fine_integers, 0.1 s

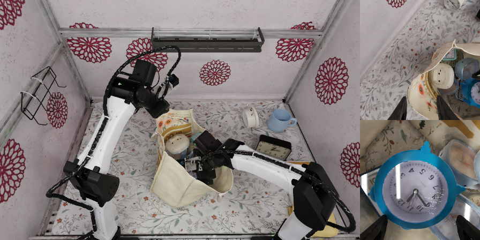R 258 -13 107, 18 34 -92, 98 6 21, 93. L 410 118 321, 49 -35 -80, -75 -63 -18, 41. Camera -128 62 891, 64 -1 -77, -1 -100 0
25840,-1301,10733,-20061,-22097,-5822,9270,41030,11841,32121,25769,-12961,9551,4123

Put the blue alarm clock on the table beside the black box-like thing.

25603,-1263,9350,-20188,-22006,-5616,9185,41022,11852,32139,25775,-12954,9561,4134
